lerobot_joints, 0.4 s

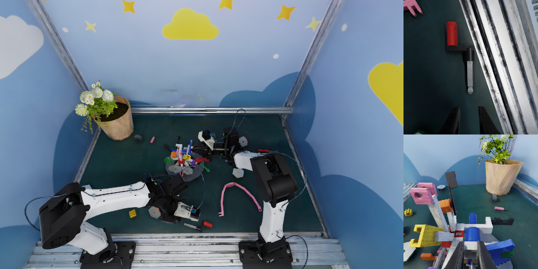R joints 18 111 59 31 -62 -18, 387 -22 171, 15 98 -16, 99 -15 -1, 13. L joints -57 89 50 -38 20 46, 111 23 63, -17 -37 -91, -96 29 6, 24. Camera -122 -54 889, 63 0 -77, 0 -100 0
{"right_j1.pos": 18.3, "right_j2.pos": 110.9, "right_j3.pos": 59.4, "right_j4.pos": 30.7, "right_j5.pos": -62.0, "right_j6.pos": -17.9, "right_grip.pos": 14, "left_j1.pos": -57.5, "left_j2.pos": 89.1, "left_j3.pos": 50.2, "left_j4.pos": -38.0, "left_j5.pos": 19.9, "left_j6.pos": 46.2, "left_grip.pos": 25}

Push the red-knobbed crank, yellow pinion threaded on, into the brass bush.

{"right_j1.pos": 18.3, "right_j2.pos": 111.0, "right_j3.pos": 59.0, "right_j4.pos": 31.1, "right_j5.pos": -60.9, "right_j6.pos": -18.2, "right_grip.pos": 0, "left_j1.pos": -60.4, "left_j2.pos": 92.9, "left_j3.pos": 46.5, "left_j4.pos": -28.1, "left_j5.pos": 19.1, "left_j6.pos": 43.3, "left_grip.pos": 24}
